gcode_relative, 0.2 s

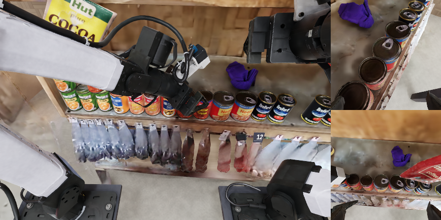R 191 -176 317, 82 -1 -57, 1 -100 4, 92. L 264 -59 131, 36 -73 -58, -89 -46 3, 92. Camera -129 12 494, 67 1 -74, 2 -100 0

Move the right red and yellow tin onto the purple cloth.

T2 G91 G1 X8.0 Y-24.8 Z-5.7 A1.5 B0.5 C-3.2 S91.8
